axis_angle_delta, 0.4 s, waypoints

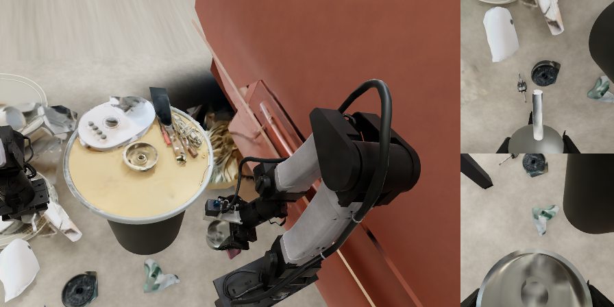R 158 -194 446, 10 54 -83, 92 -38 -13, 76. L 378 216 415, -3 7 -100, 5 -100 -7, 37. Camera -1 25 1136, 44 -41 -80, -42 -88 22

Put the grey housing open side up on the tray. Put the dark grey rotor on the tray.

right position: 5.2 3.3 13.0; rotation: -0.19 -0.07 -0.98 19.6; gripper: 3.5
left position: 0.3 -7.8 14.2; rotation: -0.17 -0.71 -0.69 7.8; gripper: 0.0
